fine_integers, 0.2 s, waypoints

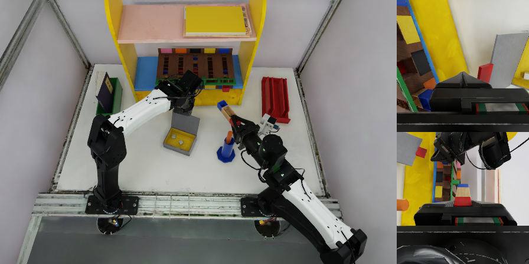R 237 -152 281, 86 51 -6, 5 3 100, 24. L 383 13 175, 51 -14 -85, -82 23 -53, 0. Camera -198 -24 969, 49 -1 -87, 1 -100 1
23692,-15232,28101,9396,16430,15518,2421,38284,1320,17462,-16476,21821,-6234,0

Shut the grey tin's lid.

23672,-15450,28484,9390,16316,15512,1886,38490,1246,16187,-16490,21827,-6208,0
